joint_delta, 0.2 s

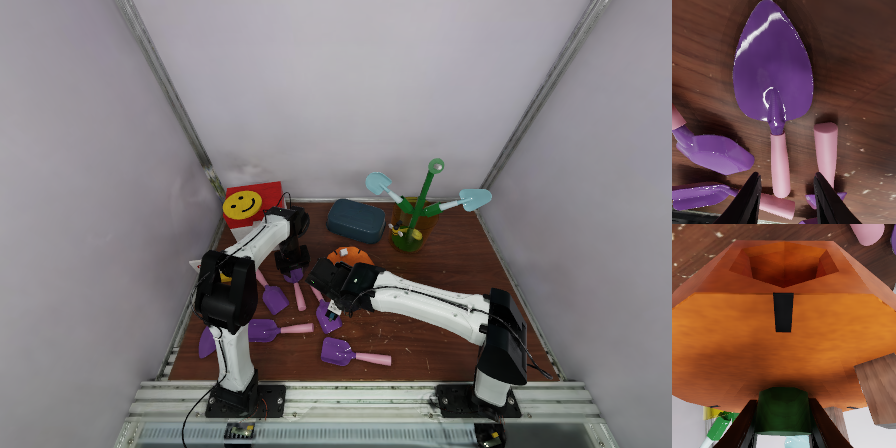R joints 63 110 94 -54 42 -96, 294 26 166, 70 -9 -71, 38 89 26, 32. L joints -15 115 94 -74 2 -33, 344 202 79, -12 -3 -99, 30 -95 -1, 42. Camera -49 63 800, 64 1 -77, 0 -100 -1

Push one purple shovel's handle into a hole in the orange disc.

R506554559364574473468 L503499498481501493499
